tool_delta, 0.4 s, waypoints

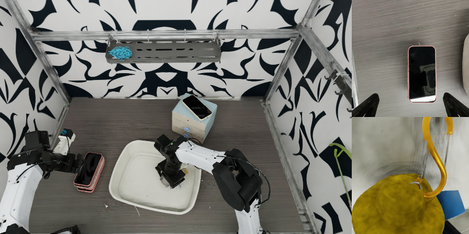R -35 866 342, -22 97 -13, 66 5 -75, 65. L -404 751 376, 5 88 47, 99 3 -16, 90. Camera 910, 0 78 62, 100 0 0

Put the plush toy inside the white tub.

R498503506499500497460 L500500500500500500500
